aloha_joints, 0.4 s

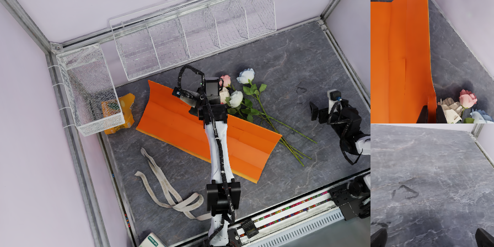R joints -1 90 20 42 8 -2, 372 -335 54, 87 -17 -46, -13 -99 11, 95. L joints -17 122 117 -52 -14 -62, 529 186 177, 58 7 -81, 63 -68 39, 9. Camera 158 369 1231, 27 -10 -96, -35 -94 0
[-0.297, 2.130, 2.046, -0.905, -0.238, -1.076, 0.09, -0.017, 1.569, 0.347, 0.731, 0.144, -0.036, 1.00]

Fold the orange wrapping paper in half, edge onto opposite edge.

[-0.246, 1.960, 1.844, -0.806, -0.202, -1.045, 0.00, -0.017, 1.569, 0.347, 0.731, 0.144, -0.036, 1.00]
